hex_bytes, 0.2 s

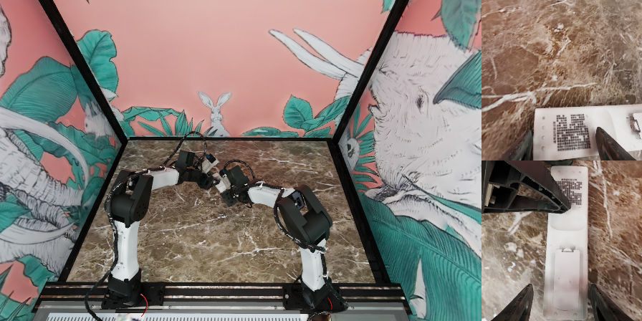R -44 846 498, -35 84 41, 78 2 62, 59. L -121 853 592, 68 65 34, 57 -17 -81, 64. Camera 880, 0 77 63, 100 0 0

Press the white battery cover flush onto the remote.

7E18038218017DC80075A8008008008008008004CB
